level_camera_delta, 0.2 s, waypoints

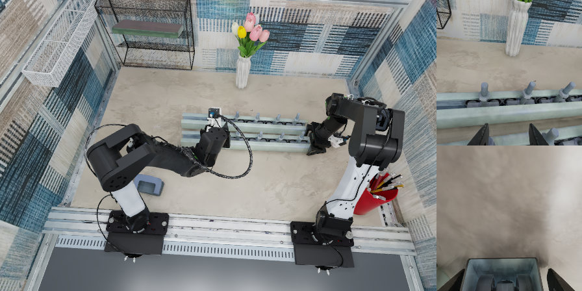R 376 861 512, -26 97 -2, -5 -3 -100, 71. L 23 741 526, 25 30 92, 96 -15 -22, 35. Camera 877, 1 86 51, 100 -2 0

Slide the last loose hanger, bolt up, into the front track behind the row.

R499457501502500499501 L473471459494496510501
